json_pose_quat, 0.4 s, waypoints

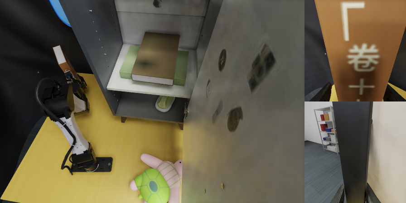R -149 -153 488, -45 90 0, 90 45 0, 28. L 464 489 131, 85 53 -1, 53 -85 -1, 71. Camera -165 -6 834, 55 2 -84, 0 -100 -2
{"right": {"position": [-0.149, -0.153, 0.488], "rotation": [0.600, -0.373, -0.603, -0.372], "gripper": 0.028}, "left": {"position": [0.464, 0.489, 0.131], "rotation": [0.194, -0.685, -0.192, -0.676], "gripper": 0.071}}

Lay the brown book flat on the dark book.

{"right": {"position": [-0.151, -0.153, 0.485], "rotation": [0.595, -0.372, -0.605, -0.377], "gripper": 0.000}, "left": {"position": [0.466, 0.487, 0.128], "rotation": [0.190, -0.691, -0.184, -0.673], "gripper": 0.072}}
